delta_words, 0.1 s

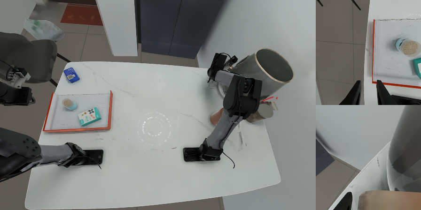R 498 657 531, 72 50 48, 53 5 -84, 50. L -503 559 224, -13 98 15, 99 12 8, 26. Camera 732, 9 92 38, 100 -10 0

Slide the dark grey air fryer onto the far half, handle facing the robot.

R left 3 down 4 away 3 tipnear 1 ccw 2 tipleft 1 close 9 L right 0 open 1
